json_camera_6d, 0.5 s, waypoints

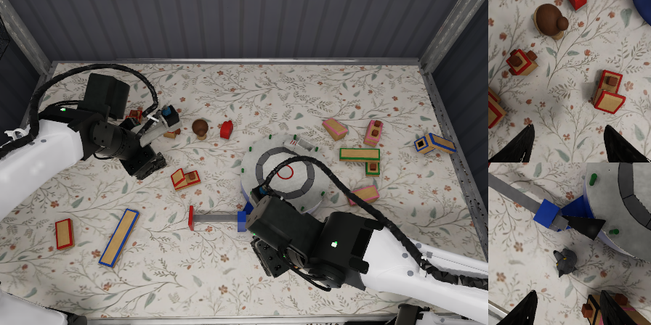R 58 155 624, -23 17 96, 85 -44 28, 62. L -199 -20 706, 27 14 95, 59 76 -28, 68. Camera 709, 2 -49 -87
{"right": {"position": [0.058, 0.155, 0.624], "rotation": [-0.469, -0.882, 0.040, 0.852, -0.440, 0.284], "gripper": 0.062}, "left": {"position": [-0.199, -0.020, 0.706], "rotation": [0.760, -0.638, -0.123, 0.591, 0.758, -0.275], "gripper": 0.068}}

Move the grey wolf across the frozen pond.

{"right": {"position": [0.057, 0.159, 0.620], "rotation": [-0.467, -0.883, 0.051, 0.861, -0.441, 0.255], "gripper": 0.060}, "left": {"position": [-0.174, 0.008, 0.707], "rotation": [0.850, -0.506, -0.145, 0.412, 0.811, -0.415], "gripper": 0.068}}
